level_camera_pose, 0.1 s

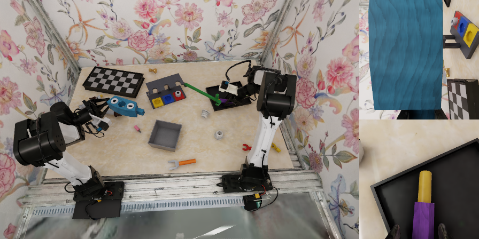R 226 804 616, -59 79 16, 24 -2 97, 42. L -330 662 509, 77 3 64, -2 100 -2, 24. Camera 834, -2 85 53, 100 3 0
R557701404441579516524498597042 L417666377577503564498600498024

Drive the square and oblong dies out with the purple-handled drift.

R557703405441579515524500597000 L417666377577503564497600498000
